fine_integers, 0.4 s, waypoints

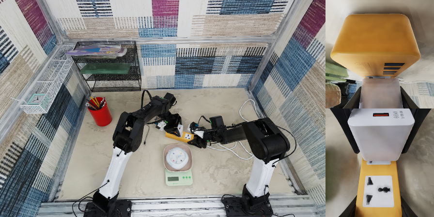R 343 -100 16, 25 76 -60, 94 -34 -3, 50. L 370 -36 58, -23 -56 -79, 94 -34 -3, 50. Camera -140 62 875, 64 -1 -77, -3 -100 -1
34257,-9976,1592,-19898,-13672,-9611,4966,36989,-3584,5762,21896,15554,-7639,4989

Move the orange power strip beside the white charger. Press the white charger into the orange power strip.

34239,-9953,1601,-19923,-13578,-9599,6324,36994,-3384,5562,22013,15867,-7243,6292
